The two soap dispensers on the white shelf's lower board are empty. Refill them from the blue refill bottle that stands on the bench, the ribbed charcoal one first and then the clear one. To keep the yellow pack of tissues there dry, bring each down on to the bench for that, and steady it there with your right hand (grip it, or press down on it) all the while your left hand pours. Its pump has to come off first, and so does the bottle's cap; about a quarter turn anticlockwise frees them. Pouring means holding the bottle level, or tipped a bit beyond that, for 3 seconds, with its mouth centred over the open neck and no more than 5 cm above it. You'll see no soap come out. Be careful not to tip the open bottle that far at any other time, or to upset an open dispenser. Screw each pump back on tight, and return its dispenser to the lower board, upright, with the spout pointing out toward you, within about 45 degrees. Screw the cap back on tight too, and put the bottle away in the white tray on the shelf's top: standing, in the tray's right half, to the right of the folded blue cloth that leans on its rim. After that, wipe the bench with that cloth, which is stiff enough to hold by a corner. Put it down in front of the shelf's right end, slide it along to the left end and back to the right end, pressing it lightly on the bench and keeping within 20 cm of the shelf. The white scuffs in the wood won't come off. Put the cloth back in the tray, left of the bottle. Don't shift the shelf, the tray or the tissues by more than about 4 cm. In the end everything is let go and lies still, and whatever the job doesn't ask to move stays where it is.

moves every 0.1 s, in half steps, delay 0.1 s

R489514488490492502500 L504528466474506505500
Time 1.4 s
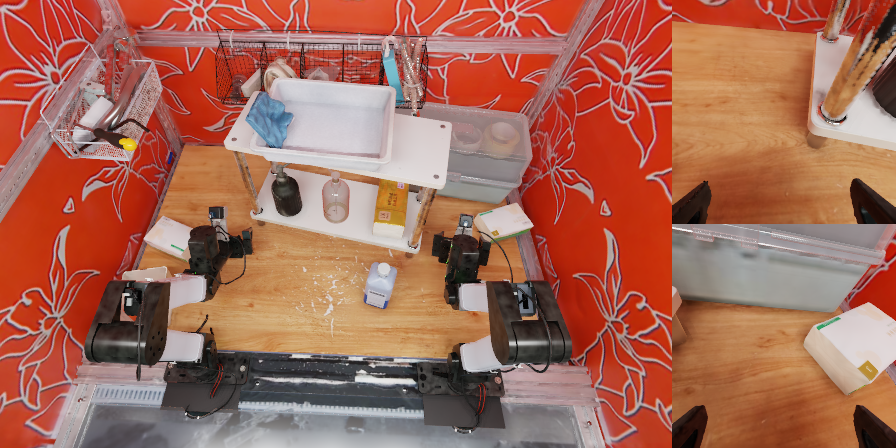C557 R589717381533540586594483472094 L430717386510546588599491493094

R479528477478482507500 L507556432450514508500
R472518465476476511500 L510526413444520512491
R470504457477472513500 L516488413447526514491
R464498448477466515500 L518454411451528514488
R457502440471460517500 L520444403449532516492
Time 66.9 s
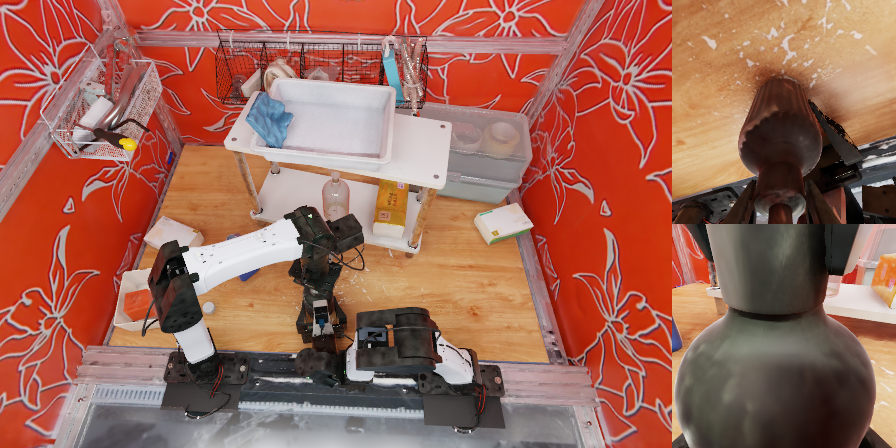C557 R491722337487507599599500513075 L491701334499600499587500451032

L500508498498582500490
L500508498498580500490
L500508498498580498490
L500508498498582498490
L500500500500500500490
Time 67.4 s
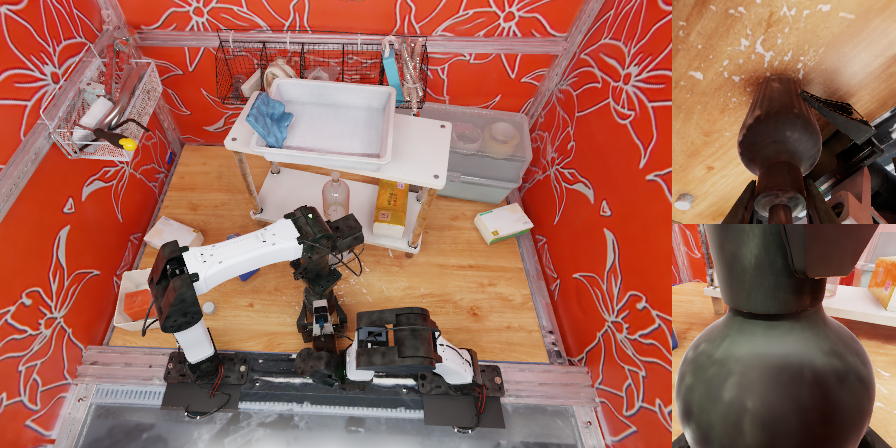C557 R491722337489507599599497512075 L491701334499600499566500425032

R496500498 L500500500500500500490
R496500498
hold
hold
R498500498500500504520
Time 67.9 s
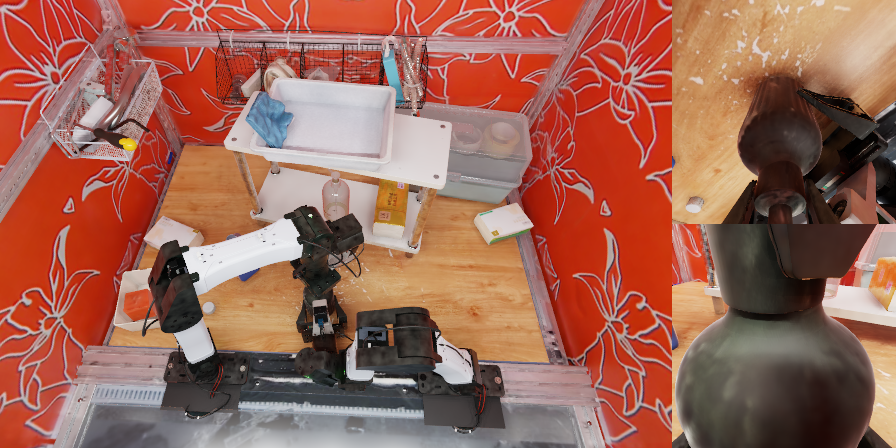C557 R491722337488507599599498512075 L491701334498600499565500424032

R500500498500500504520
R500500498500500502519
R504494500
R506494502502506502500
R506494502502506502500
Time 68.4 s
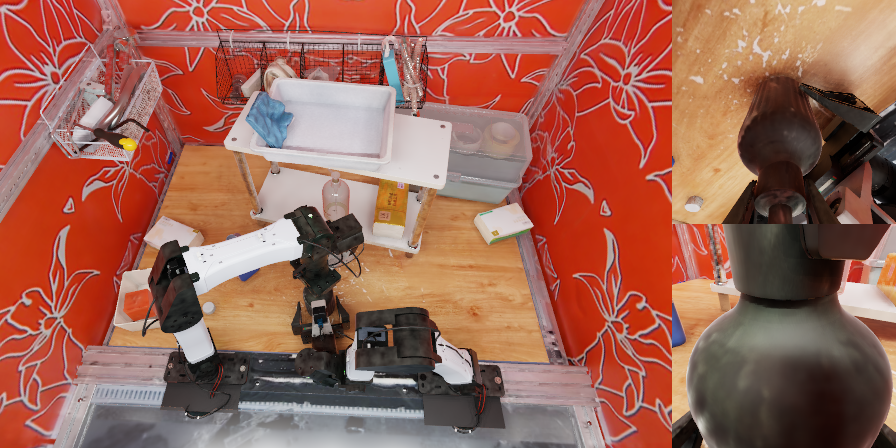C557 R490723336485508599599499515094 L491701334498600499565500424032

R506490502 L500496498
R506488502 L496492496498500502490
R504488502 L498486498498502500490
R502488502 L502480500500506498490
R502488500 L502480502500538498490
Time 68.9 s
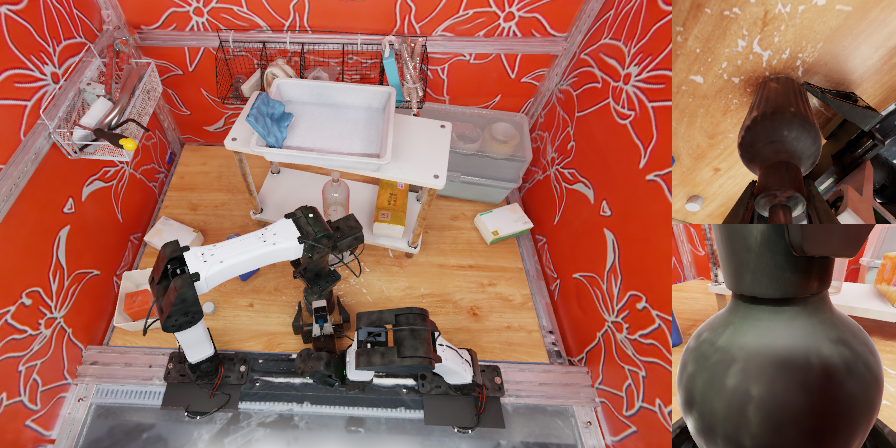C557 R490723337486508599599498514094 L491701334497600498565500424032

R502488500 L504480502500570496490
R500486500 L504480504500604496490
R500486502 L504480506500624494490
R498486502 L504480506500636494490
R498490500 L504480506500642494490
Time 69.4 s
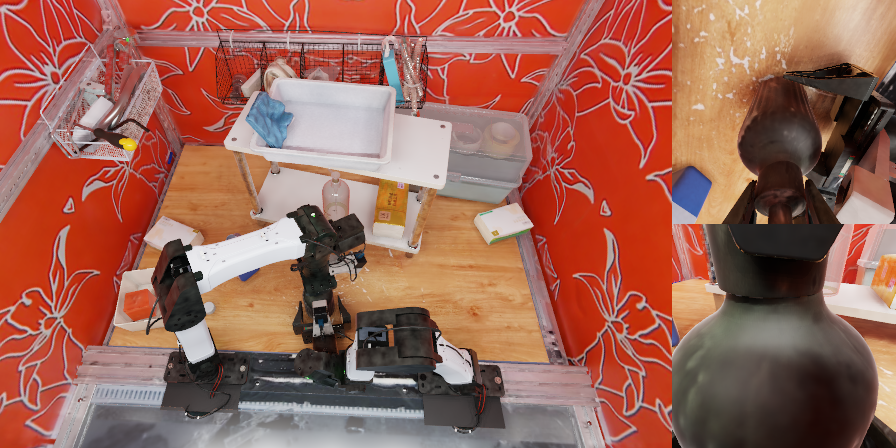C557 R491723337487508599599498513094 L490701334496600498525499403032

R498494500 L504480506500646494490
L504480508500648494490
L504482508500648494490
L504482508498648494490
L504482508498646494490
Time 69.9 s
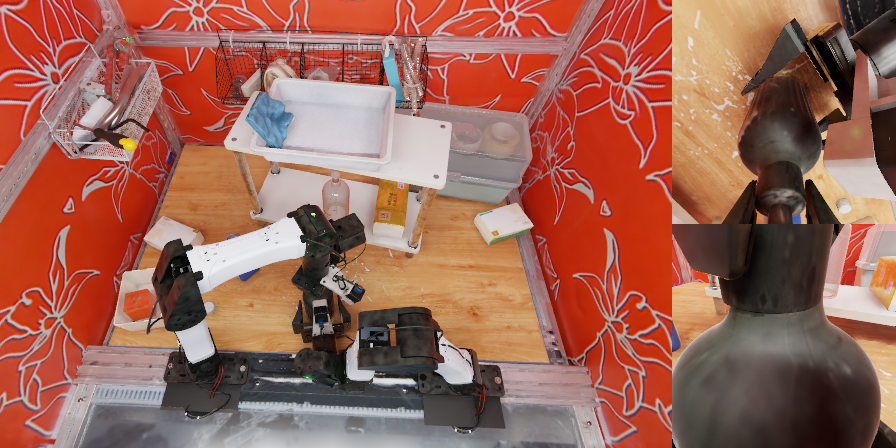C557 R491722337487507599599499513094 L491701334495600498444496417032

L504482510498644494490
L504484510500614492490
L508486510502586492490
L504492506500554494490
L502498502500532494490
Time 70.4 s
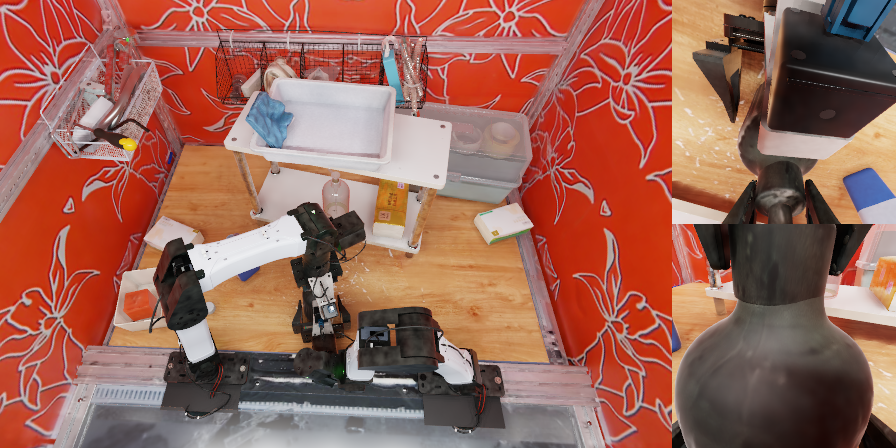C557 R491722337487507599599499513094 L491701335495600499404495472032

L500498500500518496490
L498498500500510496490
L498498500500506496490
L498498500500506496490
L498498500500504496490
